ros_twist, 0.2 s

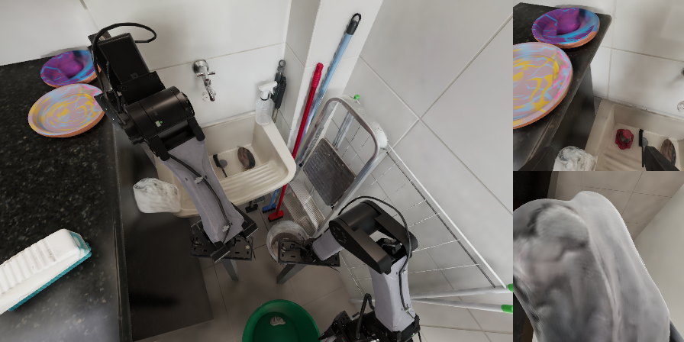R -256 -180 262, -38 60 -71, -84 -55 -2, 45. L 183 314 707, 65 59 -49, 67 -74 0, 69. Camera -182 39 1055, 51 1 -86, 6 -100 2

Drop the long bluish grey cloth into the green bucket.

right_twist: {linear: {x: -0.010, y: 0.017, z: -0.003}, angular: {x: 0.05, y: 0.04, z: -0.07}}
right_gripper: {position: 0.042}
left_twist: {linear: {x: 0.000, y: 0.000, z: 0.000}, angular: {x: 0.00, y: 0.00, z: 0.00}}
left_gripper: {position: 0.069}
